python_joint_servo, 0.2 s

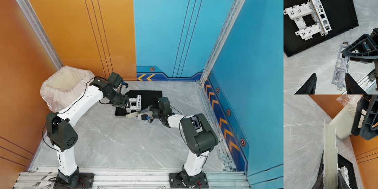R joints 19 102 48 27 -56 -70, 346 -36 125, 19 94 -27, 72 5 70, 21. L joints -30 111 109 -67 18 -11, 359 39 191, 14 -42 -90, -40 -85 34, 50. Camera -122 -57 871, 64 0 -77, 0 -100 0
right.servo_j([0.333, 1.787, 0.829, 0.471, -0.979, -1.219])
right.gripper.move(0.021)
left.servo_j([-0.526, 1.938, 1.898, -1.178, 0.310, -0.195])
left.gripper.move(0.050)

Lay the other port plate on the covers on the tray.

right.servo_j([0.340, 1.814, 0.894, 0.448, -1.050, -1.325])
right.gripper.move(0.011)
left.servo_j([-0.508, 1.934, 1.910, -1.237, 0.430, -0.108])
